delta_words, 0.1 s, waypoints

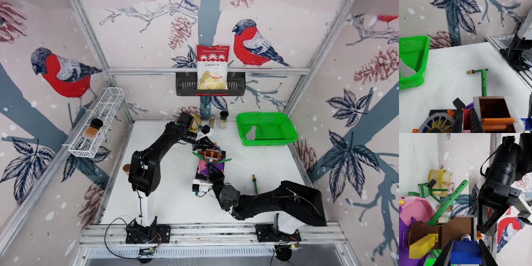R 55 704 378, -34 0 94, 0 -100 0, 29. L 68 667 480, 92 34 -18, -20 2 -98, 7. Camera 901, 0 76 65, 100 -1 0

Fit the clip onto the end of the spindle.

R down 1 tipaway 0 close 29 L down 10 tipnear 1 tipleft 2 close 7
